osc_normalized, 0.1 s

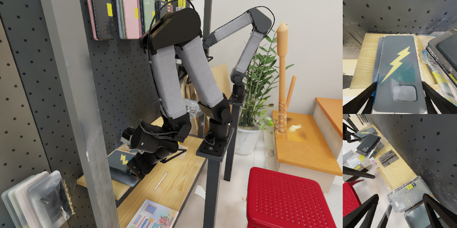R 272 -113 228, 38 52 -77, 80 -60 -1, 91. L 239 389 41, 74 -9 -67, -3 -99 10, 82. Camera -101 809 448, 40 -83 -39, -90 -43 -1

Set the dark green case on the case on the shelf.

[0.000, 0.000, 0.000, 0.000, 0.000, 0.000, -1.00, 0.007, 0.007, -0.008, 0.007, -0.004, -0.003, -0.54]
